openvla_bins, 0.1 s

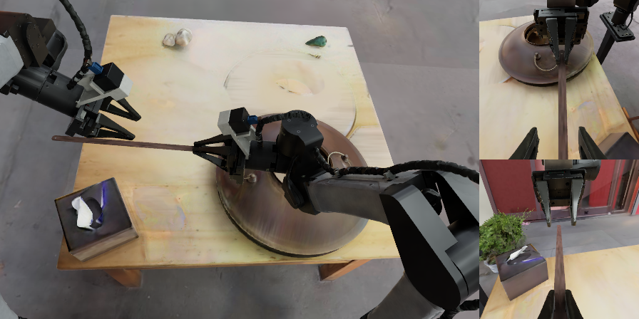R -74 -20 617, -99 -11 5, 12 -84 52, 11. L -194 -60 589, 77 39 50, -11 86 -49, 39. Camera 704, 9 -50 -86

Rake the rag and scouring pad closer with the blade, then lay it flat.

128 127 128 127 130 130 0 125 125 123 130 125 124 111
